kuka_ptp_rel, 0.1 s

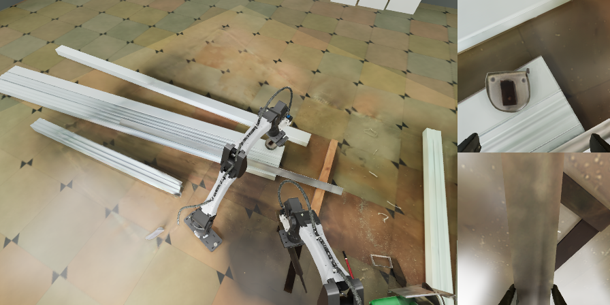R joints 54 109 90 -73 0 -4, 205 -14 97, -2 -2 -100, 85 -52 0, 29. L joints 6 138 148 -77 5 11, 540 345 162, 38 -4 -92, -10 -100 0, 93. Camera -164 -40 1095, 41 42 -81, 72 -70 0

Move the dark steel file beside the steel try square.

R: PTP_REL {A1 1.65, A2 2.11, A3 2.26, A4 -0.20, A5 -0.04, A6 1.02}
R: GRIP(0.0)
L: GRIP(93.2)
